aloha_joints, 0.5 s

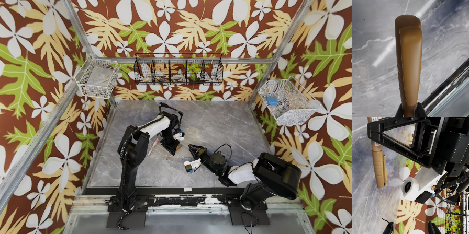R joints 51 88 15 64 10 -90, 257 -29 135, 74 64 -18, 12 13 98, 30. L joints -31 118 92 -78 24 15, 252 77 84, -40 -21 -89, -60 -68 43, 10. Camera -119 67 884, 63 -1 -78, -1 -100 0
[-0.548, 2.065, 1.605, -1.368, 0.411, 0.265, 0.11, 0.897, 1.537, 0.258, 1.111, 0.176, -1.566, 0.32]

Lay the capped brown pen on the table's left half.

[-0.573, 1.915, 1.353, -1.133, 0.000, 0.205, 0.00, 0.627, 1.045, 0.482, -0.074, -0.066, -1.641, 0.33]
